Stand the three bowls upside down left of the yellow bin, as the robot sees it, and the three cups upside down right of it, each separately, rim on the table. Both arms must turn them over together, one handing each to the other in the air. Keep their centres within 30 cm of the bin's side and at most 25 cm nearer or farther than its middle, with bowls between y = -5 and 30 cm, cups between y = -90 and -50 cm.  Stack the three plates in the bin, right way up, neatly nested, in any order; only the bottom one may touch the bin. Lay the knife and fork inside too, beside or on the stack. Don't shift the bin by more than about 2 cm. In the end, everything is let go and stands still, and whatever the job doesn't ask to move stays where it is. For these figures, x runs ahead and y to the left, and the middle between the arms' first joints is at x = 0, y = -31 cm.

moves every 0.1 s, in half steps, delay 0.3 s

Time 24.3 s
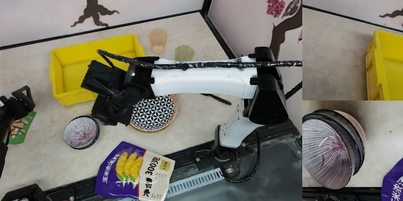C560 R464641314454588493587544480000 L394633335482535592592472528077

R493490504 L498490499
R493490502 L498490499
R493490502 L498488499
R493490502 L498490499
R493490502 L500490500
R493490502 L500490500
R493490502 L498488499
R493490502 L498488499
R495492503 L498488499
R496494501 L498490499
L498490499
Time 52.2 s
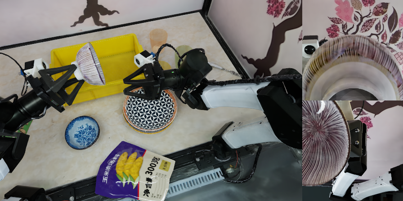C560 R482615330404492473494599492045 L455605332576488564490401494045

R472528511480526466500 L428532522484470521490
R475522510485524469500 L431528519487472519490
R477524508488524466500 L428530520484472521490
R477530508490524460500 L426534522481472524490
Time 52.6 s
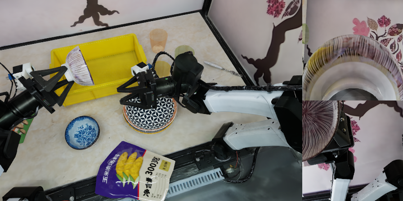C560 R477621326403503476509597478045 L445611335567500574498400501045

R481524509493522465500 L433530519482474522490
R483524508498520462500 L428536520479472523490
R483532508499520458500 L424546521475472524490
R486530507500518463500 L429542518478476521490
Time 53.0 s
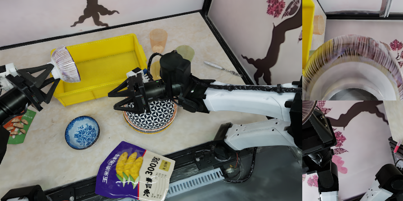C560 R472624323404518481523593471045 L433614339555509583507400507045

R485534509502516459500 L425542519475474522490
R488540507505516456500 L423540517475476524490
R487532509506514460500 L432532513477478523490
R490530506510512461500 L428534514475478524490
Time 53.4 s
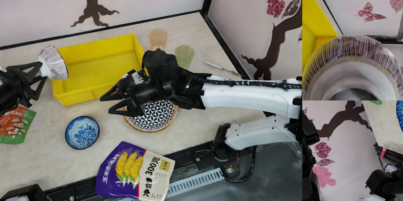C560 R468625321407534484537588469045 L421618344541522588516403516045

R492532508513510458500 L426538514472478526490
R494528509512510462500 L430536513473480524490
R494528507514508462500 L425538511471480523490
R496530507517508459500 L423540509469480525490
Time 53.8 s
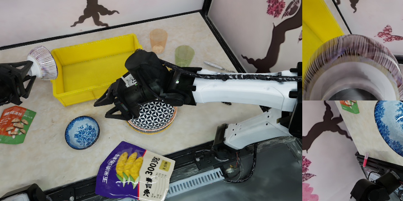C560 R464629319415551487552580470045 L410622347528534590524407527045

R498528508516506463500 L430534506469484523490
R498528508518504461500 L426536505467484522490
R502530509519504460500 L424538505465484524490
R502526509518504463500 L431536502468486520490
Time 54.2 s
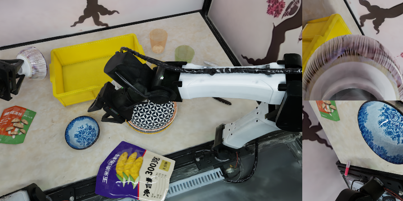C560 R460631316425565490566571476045 L398626352514546587531414540045

R502526509520504464500 L429540502463486521490
R506528510520504462500 L425542501461486521490
R505524512519504466500 L432536499464488519490
R509524513516504469500 L429538496462488519490
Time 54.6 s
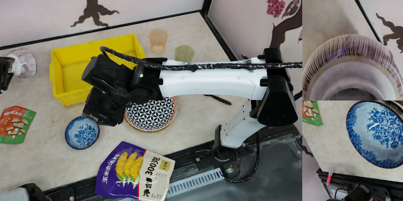C560 R457633314437577493577562482045 L387629355502558582537424553045

R514522516516504471500 L425540493458488520490
R514518516515504475500 L434536493459490516490
R514514518511504480500 L430540492457490515490
R518512519508506486500 L429544487453492514490
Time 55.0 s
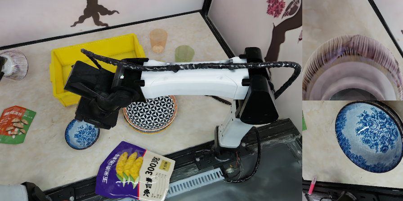C560 R454635312448585498585552488045 L376633359491568573541436565045

R519510522507506489500 L438540486455492513490
R515508521506506493500 L432544482451492512490
R513506520506506493500 L431546478446494510490
R511506520505506495500 L440540476450494510490
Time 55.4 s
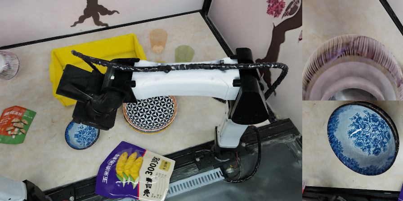C560 R454636312453588500588546491045 L364636365482576562543449575045

R511506520505508495500 L439550472446494509490
R511506520505506495500 L441558464442494507490
R511506520505506495500 L448552463445494504490
R511506520505506495500 L460572456446494500490
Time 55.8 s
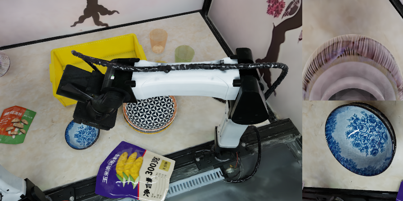C560 R454636312454589500588546491045 L352639370474583550545465582045

R511506520505506495500 L473586445445494496490
R511506520505506495500 L481592447448496494490
R511506520505508495500 L491570446456496495490
R511506520505508495500 L500562444463496492490
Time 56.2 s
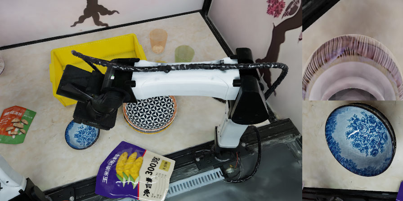C560 R454636312454589500588546491045 L342645373469588536545480587045

R510506517503506495500 L505550443469496492490
R510506515501506496500 L503544449473496493490
R509504513501506496500 L503550451473496493490
R509504515501506496500 L505546452473496493490
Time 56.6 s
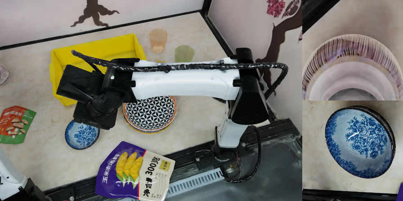C560 R455636312454589502588546491045 L340656373471592525545490589045

R509504515501506496500 L504544453475496493490
R509504515501506496500 L504540453476496496490
R509504513501506496500 L504538453478496496490
R509504515501506496500 L504542453478496496490
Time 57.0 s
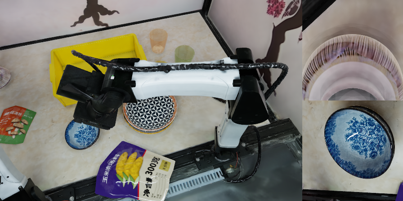C560 R455636312454589502589545491045 L340659372472593523544492589045

R507504512503506497500 L506542452478496496490
R505502514 L505536456480498497490
R505502514 L504528455480498497490
R505502512 L505518456482496497490
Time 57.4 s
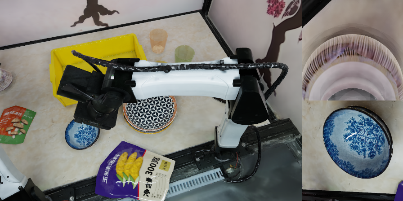C560 R455637312455589502589545491045 L340663372472594522544492589045

R505502512 L505514456482496497490
R503502511 L506514454480496497490
R503502511 L506512452480496497490
R503502511 L506510454480496497490
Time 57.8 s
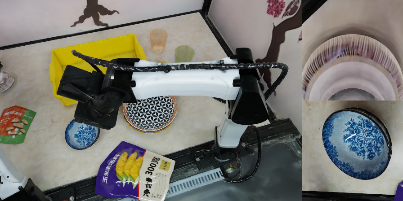C560 R455637313455589502589545491045 L340665372472594522545493589045

R503502511 L506510454480496497490
R503502511 L506510452480496497490
R503502511 L506510452480496497490
R504502509 L506510454480496497490
R502502507 L506510454480496497490
R501500504 L506510452480496497490
L506510452480496497490
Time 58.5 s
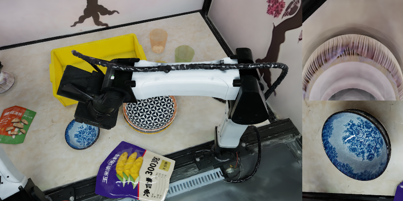C560 R456637313456590503589544491045 L340665372472594522545493589045

L506510452480496497490
L506510452480496497490
L506510452480496497490
L507510456481496495490
L508506461485498496490
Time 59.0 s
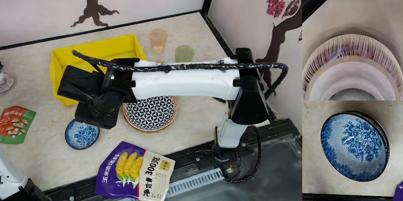C560 R456637313456590504589544490045 L340666372472594521545493589045

L510500472488498497490
L510500478491500496490
L510500478491500496490
L510500478491500496490
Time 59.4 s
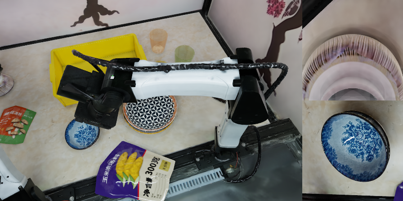C560 R456637313456590504589544490045 L339667369472594517544497590045

L510500478491500496490
L512500478491498496490
L512500478491498496490
L510500478491498496490
R499524502502500494500 L512500478491498496526
R499548504506502487500 L512498478491498496526
R498574506509502480500 L512498478491498496523
R499590504511504476500 L511498482493500496500
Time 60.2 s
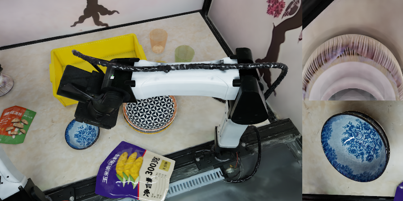C560 R456637314456590504589544490045 L339667369471594517544497590045

R501578504510502478500 L510496486495500497500
R503570497509502482500 L510496486495500495500
R503560495507500483500 L510496486495500495500
R504554493504500486500 L510496486495500495500
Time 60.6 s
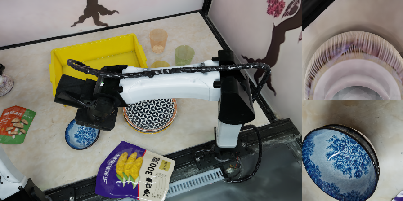C560 R455647316466594508593535489045 L339667368471595515543499590069

R506546493503498488500 L511496489
R506538493503498490500 L511496489
R506532491502498492500 L510494492
R507534489500498492500 L508494494
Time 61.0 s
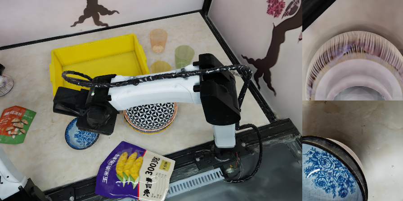C560 R455656316474596511596527489045 L339667368472595515543499590069

R507534489501498490500 L508494494
R509534490501498490500 L507494496
R509532490500498492500 L507494496
R509526490500498492500 L507494496
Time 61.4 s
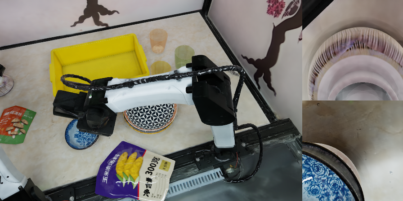C560 R455659317477597511596525489045 L340667367472595513543500590069

R507520487500498494500 L507494496
R507518489 L507494496
R507514489 L507494496
R507510489 L507494496
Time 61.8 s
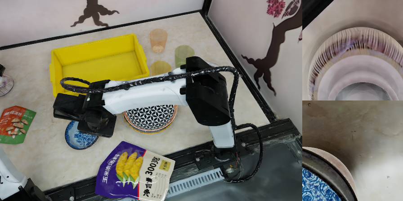C560 R455662317479597511597522489045 L340667367472595513543500590069

R507508489 L507494496
R507510489 L504492499
R507508489 L504492501
R508508492 L503492503
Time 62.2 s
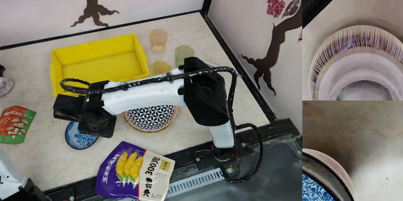C560 R455663317480597511597521489045 L340667366473595513543500590069

R508510492 L503492503
R508508492 L501492504
R508508492 L501492504
R508510492 L501492504
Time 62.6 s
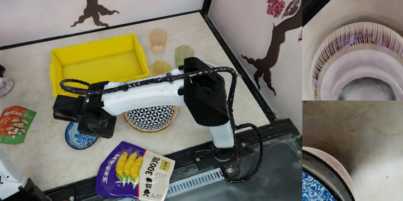C560 R455663316480597511597521489045 L340668366473596512543501590069

R508508492 L501492504
R508508492 L501492504
R508508492 L501492504
R508508492 L501492504
R508510492 L501492504
R508508494 L501492504
R507508496 L503492505
R508508500 L503492505
R508508500 L501492504
R508508500 L501492504
R508508500 L501492504
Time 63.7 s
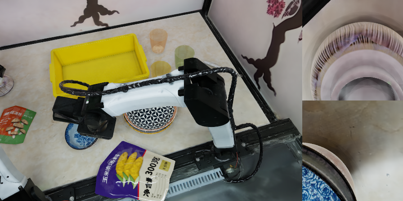C560 R455663315480597511597521490045 L340668366473596512543501590069

R508508500 L503492505
R508508500 L503492505
R506508500 L501492504
R504504499 L501492504
L501492504
L503492503
L503494503
R502502501500500500460 L501494502
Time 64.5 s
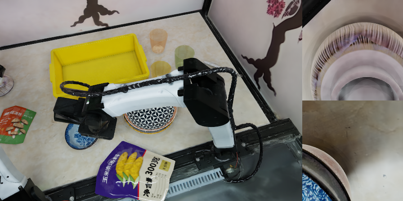C560 R456664315481598511597520490045 L340667366473596512543501590069

R502502499500500500460 L501494502
R502502501500500500476 L503494503
R502500501500500500495 L503494503
R503500503 L503494503
R503500503 L501494502
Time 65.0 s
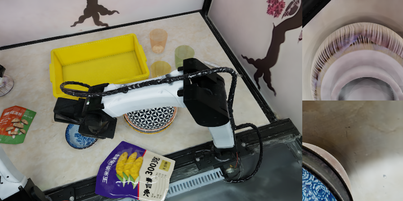C560 R456664315481598511597520490005 L340667366473596512543501590069

R503500503 L503494503
R503500503 L503494503
R503500503 L503494503
R503500503 L501494502
R503500503 L503494503
R503500503 L501494502
L501496502
L501496502
L503496503
L503496503
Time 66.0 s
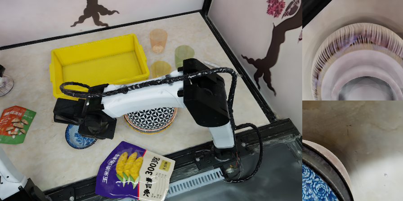C560 R456664315481598511597521490004 L340667366473596512543501590069

L501496502
L501496502
L503496503
L503496503
L503496503
L503496503
L501496502
L501496502
L501496502
L501496502
L501496502
L501496502
L501496502
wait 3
R500476500 L500474500503500503507
R500452500 L500450500507500506507
R498412499494498513496 L507412498515500506500
R490376499491498527496 L512386495521500508500
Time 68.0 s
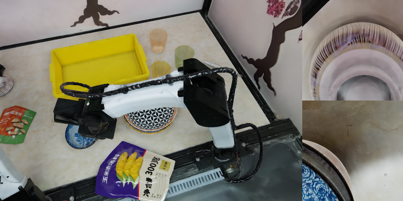C560 R456664315480597511597521490004 L341667366474596513543500590070

R477356502485498548496 L535388484531500500500
R466344503484498562496 L559408472537500493500
R466364503482500568496 L575450466540500484500
R469396500480498567496 L574474478544500481500
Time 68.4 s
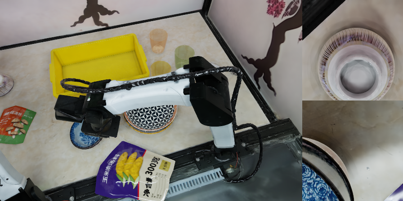C560 R460659315484598509598517489004 L342652366470593521544493590075

R463428499483496556496 L549496501537500485500
R456432501485498558496 L548498506538500483500
R451424504485500566496 L550494507542502482500
R451420504487500565496 L547498502535502484500
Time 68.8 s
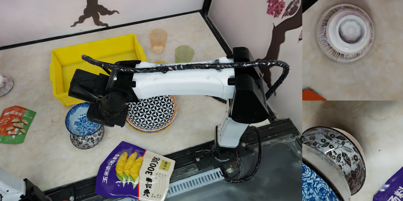C560 R464646317465594502592534483004 L354639356476590537543475587075

R452406508488500569496 L552484499538504483500
R446398509488498576496 L555476502542506482500
R448404507490496570496 L550490499534506482500
R452400508491494572496 L555486496534506480500
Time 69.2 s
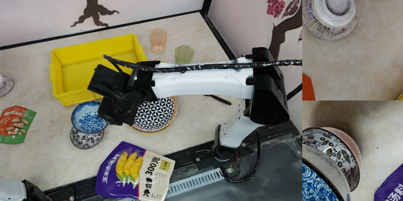C560 R467646318454589497587544477004 L363638353483585551541459582075

R450394510494494577496 L559484497537508479500
R452396508498492572496 L552492497532508480500
R454388511499492574496 L559486495533512478500
R453380512501490581496 L561480495535514476500
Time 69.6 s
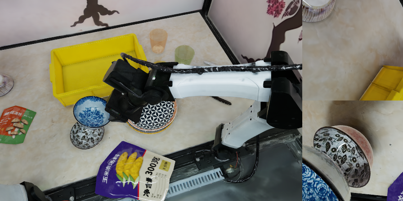C560 R469645320440580493578555470004 L372633349491576564538443573075

R458384512502488577496 L557488496531514477500
R462378511506486578496 L562484492531516475500
R462368511510484581496 L566480493531518475500
R464368509513484578496 L560486493529518477500
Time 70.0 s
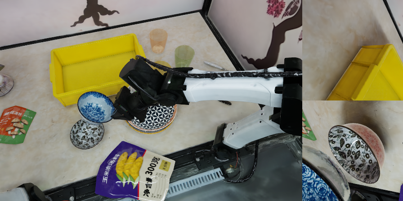C560 R471644322428569491567566465004 L382630344501567575535430562075

R470366511516482581496 L565482490529520477500
R473362509520480582496 L571480488529522475500
R477364508521480578496 L565484490525522476500
R481360508527478579496 L570480487525526476500
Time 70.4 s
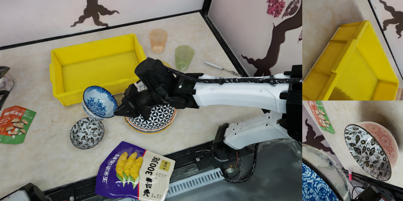C560 R473643325417555490554575463004 L392626340512555583530419550075

R486354507530476580496 L574476486526528474500
R491358504533476577496 L568484487521526477500
R495358503538476576496 L573480482521530477500
R501360502542474575496 L577478481521534477500
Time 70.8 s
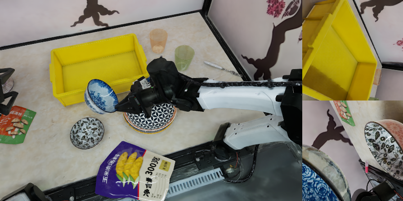C560 R473640328409539489541584463004 L402622335524543587525411537075

R504368501543474571496 L573484482518532478500
R506376500544474568496 L578482479516534477500
R509380496547474564496 L578478477516536477500
R512386493548476560496 L574482478516534479500
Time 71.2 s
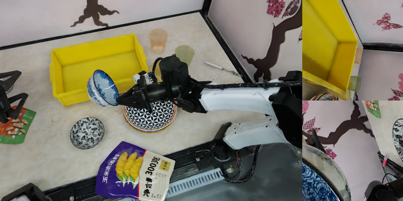C560 R475634331403521487524592468004 L412618331537531587520405525075

R515390491547478556496 L575480476514536479500
R515398490546478552496 L577478475514538479500
R514406487544480547496 L570480477513534481500
R510416484539484539496 L564482478511532482500
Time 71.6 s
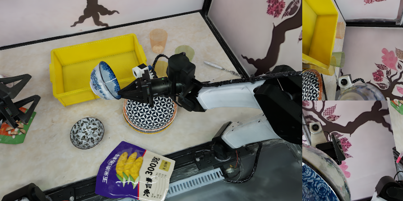C560 R476629334402506483510597476004 L424614326552520583514402515075

R507424481534488534496 L555484481510528484500
R507432483532490529496 L547484488509526488500
R506438487528492526496 L539490492507522489500
R505444489527494524496 L530496497504518491500
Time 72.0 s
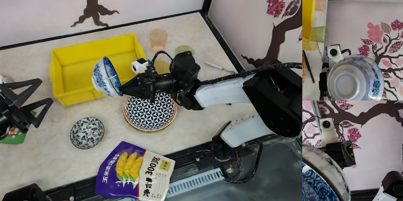C560 R477624334403498477502599483004 L436609320566509575507400506075

R504444491525494523496 L523500498504514493500
R504446491525494523496 L520502501503512495500
R503446490525494523496 L520502501503512495500
R502446492525496523496 L518504503503512495500
